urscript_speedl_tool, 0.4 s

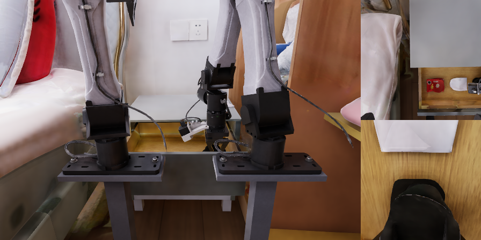R 102 349 633, 0 100 0, 3 0 100, 55. L -180 -44 686, 3 88 47, 100 0 -6, 92. Camera 594, -1 35 94, 100 3 0

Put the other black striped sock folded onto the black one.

speedl(in_tool([0.001, 0.001, 0.000, -0.01, 0.00, -0.01]), a=5) # right
rq_move(38) # right
speedl(in_tool([0.000, 0.000, 0.000, 0.00, 0.00, 0.00]), a=5) # left
rq_move(1) # left
